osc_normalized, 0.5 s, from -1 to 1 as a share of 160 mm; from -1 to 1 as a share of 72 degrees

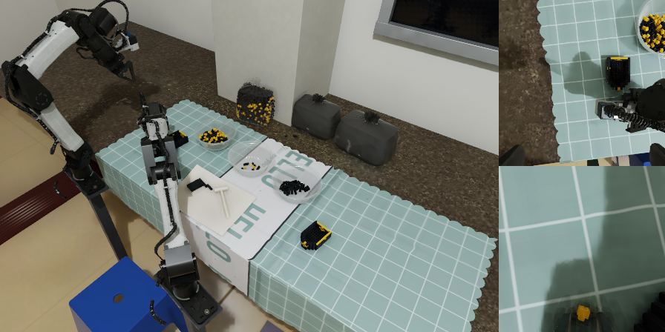R 276 266 15, 7 53 -85, 100 -7 4, 19. L 274 356 310, 46 -1 -89, 2 -100 2, 94. Camera -197 -759 921, 51 52 -69, 71 -70 0

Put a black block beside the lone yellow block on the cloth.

[0.078, -0.190, 0.351, 0.027, -0.033, -0.065, 0.61, 0.000, 0.000, 0.000, 0.000, 0.000, 0.000, -1.00]
